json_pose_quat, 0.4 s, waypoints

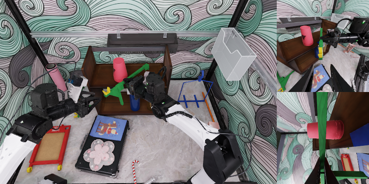R 399 4 347, 68 72 -14, -9 -10 -99, 10. L 278 122 379, 65 -69 -33, -70 -71 10, 42. Camera -127 -54 880, 65 0 -76, -1 -100 -1
{"right": {"position": [0.399, 0.004, 0.347], "rotation": [0.610, -0.700, 0.279, -0.244], "gripper": 0.010}, "left": {"position": [0.278, 0.122, 0.379], "rotation": [0.256, 0.765, -0.283, 0.518], "gripper": 0.042}}

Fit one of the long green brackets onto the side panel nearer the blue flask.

{"right": {"position": [0.397, 0.004, 0.360], "rotation": [0.626, -0.689, 0.268, -0.249], "gripper": 0.000}, "left": {"position": [0.279, 0.123, 0.381], "rotation": [0.256, 0.762, -0.282, 0.523], "gripper": 0.041}}
